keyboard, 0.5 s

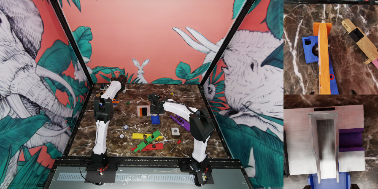R 121 791 489, 1 93 38, 100 0 -1, 42. L -264 752 625, -65 73 22, 13 -18 97, 38. Camera 874, 1 77 64, 100 -1 0

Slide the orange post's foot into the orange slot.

R> x1 L> a3 w1 q1 j1 x1
